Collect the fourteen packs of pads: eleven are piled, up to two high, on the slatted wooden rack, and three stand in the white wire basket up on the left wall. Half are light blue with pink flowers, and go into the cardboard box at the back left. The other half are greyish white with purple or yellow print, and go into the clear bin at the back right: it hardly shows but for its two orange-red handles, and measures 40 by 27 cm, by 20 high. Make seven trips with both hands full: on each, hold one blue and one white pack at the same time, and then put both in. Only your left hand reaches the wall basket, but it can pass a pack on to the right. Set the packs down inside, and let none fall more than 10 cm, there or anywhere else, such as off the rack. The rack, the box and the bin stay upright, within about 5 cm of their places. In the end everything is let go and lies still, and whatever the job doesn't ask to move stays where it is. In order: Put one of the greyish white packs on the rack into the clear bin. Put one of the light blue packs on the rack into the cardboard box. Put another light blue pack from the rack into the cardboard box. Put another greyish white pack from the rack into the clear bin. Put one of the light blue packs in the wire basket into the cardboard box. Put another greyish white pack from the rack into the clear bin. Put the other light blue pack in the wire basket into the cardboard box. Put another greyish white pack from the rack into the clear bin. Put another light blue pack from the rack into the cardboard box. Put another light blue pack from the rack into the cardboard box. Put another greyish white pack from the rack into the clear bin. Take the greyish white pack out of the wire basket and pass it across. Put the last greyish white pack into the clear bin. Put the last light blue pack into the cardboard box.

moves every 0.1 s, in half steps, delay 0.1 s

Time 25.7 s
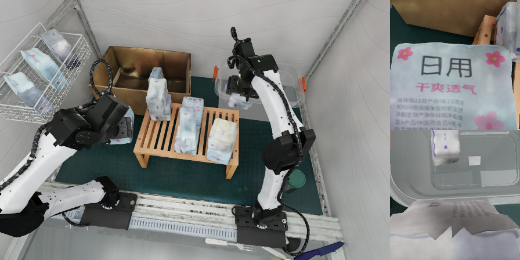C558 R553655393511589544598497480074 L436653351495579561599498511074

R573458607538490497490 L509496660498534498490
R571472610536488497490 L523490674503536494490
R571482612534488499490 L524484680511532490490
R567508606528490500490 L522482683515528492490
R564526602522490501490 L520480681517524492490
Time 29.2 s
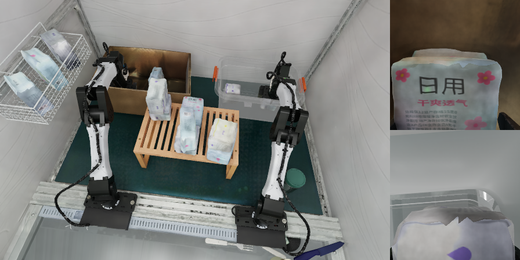C558 R607712437512587548597498478091 L415710437499598522600500502091

R497510494 L503508496
R499506494 L502504498
R499482492 L501480496
R498462488 L501458494
R496438484 L501434494502500500500
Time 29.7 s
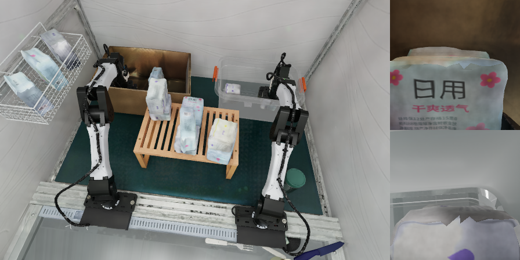C558 R606713436512588547598499478091 L416712436500598520600499501091

R495414480502500500500 L499412496506500501500
R495396480506500497500 L499412496508500501500
R498376486512500496500 L499412492508500501500
R499382492514500496500 L499422494508500501500
R499406494512500496500 L498426500510500501500
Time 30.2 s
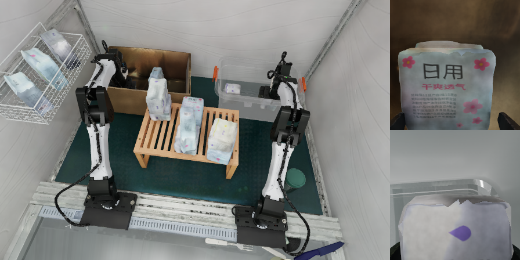C558 R606708434511589545598499478091 L416706435501598519600499501091

R499436492508500497500 L498430502510500501500
R499452490 L499436504512500502500
R499452492 L499440504510500503500
R499442496508500497500 L498444502510500503500
R502444498508500497500 L499448504510500503500
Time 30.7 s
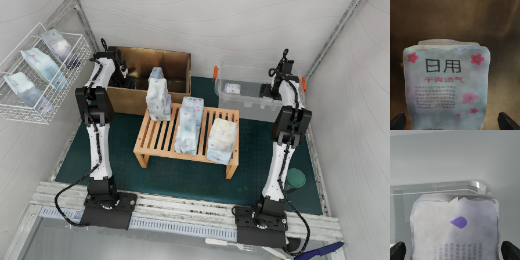C558 R606705433511588546598499478091 L416703434501598519600499501091

R502458498 L499458504508500503500
R500482498 L499476504
R500506498
R500516498 L498510498
R502514500 L498514498
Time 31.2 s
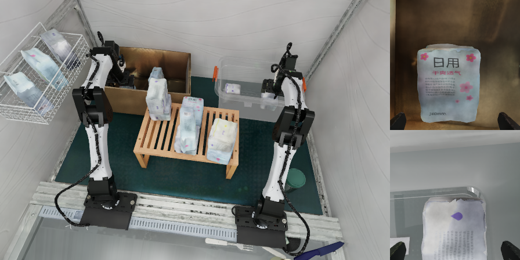C558 R606697433512586550598499478091 L416695435501597524600499501091

R502512502 L498512498
R502512502 L500512500
R502512502 L500512500
R500512502 L498512500
R500510502 L498512500
R500510502 L500512500
R500510502 L502512500
R486476498500498500500 L504474499508500499500
R471444492504498499500 L506436499516498500500
R450404472510490501500 L523398489531496502492
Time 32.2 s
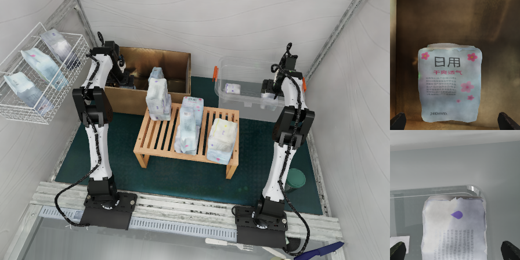C558 R605697433512586549598499478091 L416696435500597523600500501091

R433370454518482500500 L536354485545494504492
R417336434526472501500 L555322474557490506490
R413314435536466499500 L568310477564488508494
R410324433534458501500 L554324463559480506500
R407354426526452501500 L534340449555474503500
